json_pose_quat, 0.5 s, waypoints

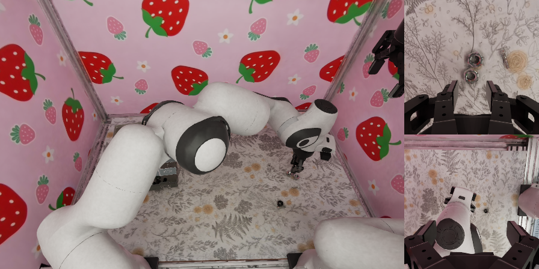R 321 -385 519, 0 0 -100, -100 -1 0, 85. L 368 -312 74, -1 0 -100, -96 30 1, 35. Camera -114 53 866, 64 0 -77, -2 -100 -2
{"right": {"position": [0.321, -0.385, 0.519], "rotation": [0.002, 0.711, -0.703, 0.000], "gripper": 0.085}, "left": {"position": [0.368, -0.312, 0.074], "rotation": [0.001, 0.593, -0.805, -0.003], "gripper": 0.035}}

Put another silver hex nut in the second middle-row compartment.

{"left": {"position": [0.369, -0.312, 0.024], "rotation": [-0.002, 0.607, -0.794, -0.002]}}
